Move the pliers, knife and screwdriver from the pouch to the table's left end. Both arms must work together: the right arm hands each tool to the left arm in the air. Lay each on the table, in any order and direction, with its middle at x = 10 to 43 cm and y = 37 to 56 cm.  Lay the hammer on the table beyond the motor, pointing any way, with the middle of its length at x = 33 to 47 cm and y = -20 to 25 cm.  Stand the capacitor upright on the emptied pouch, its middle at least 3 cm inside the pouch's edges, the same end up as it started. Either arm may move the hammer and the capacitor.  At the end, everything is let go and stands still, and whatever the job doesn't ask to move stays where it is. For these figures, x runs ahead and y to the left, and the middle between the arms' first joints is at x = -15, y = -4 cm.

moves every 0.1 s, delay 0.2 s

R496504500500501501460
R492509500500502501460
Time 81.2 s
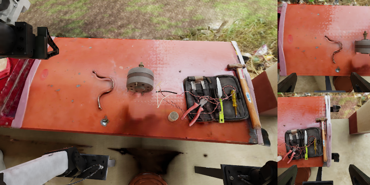C564 R613568304506588547599499490092 L435568317503588548600499494093

R483520500501506502475
R475527498501509503492
R464539495502515506500
R457549495502521507500
R453557494501525509500
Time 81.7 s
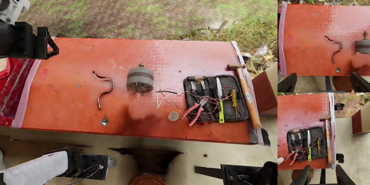C564 R606576305504588547599502488046 L435568317503588548600499494093

R455559494501529509500
R458559495501531509500
R459558496502532509500
R460558498503533508500
R460561498502532508500
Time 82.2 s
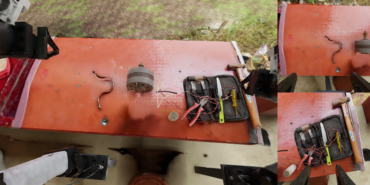C564 R582601304504588546594512469046 L435568317503588548600499494093

R468552498502529506500
R475542498502526505500
R485527500503520504500
R492518500503515503500
R499509500503510501500
